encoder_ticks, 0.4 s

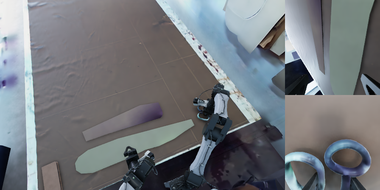R joints -45 142 125 -75 1 -87, 337 -565 30, -2 2 -100, 67 -74 -2, 48. L joints -61 79 42 -23 -41 39, 245 25 106, 76 0 -65, -65 0 -76, 91. Camera 68 22 1063, 47 -18 -86, -36 -93 0
1537,3659,3475,1199,2056,1054,48,1351,2948,2522,1783,1578,2492,91

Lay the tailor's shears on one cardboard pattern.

1568,3611,3487,1143,2051,1164,41,1499,2830,2454,1724,1656,2433,92
